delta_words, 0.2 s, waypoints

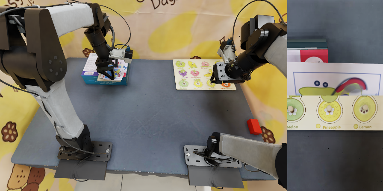R 285 400 327, 0 94 33, 100 0 1, 46. L -143 443 420, 22 97 -11, -5 -10 -99, 81. Camera 558, -1 84 54, 100 1 0

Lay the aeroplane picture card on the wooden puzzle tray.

R right 0 open 1 L left 10 up 13 away 25 tipaway 5 tipright 2 close 4
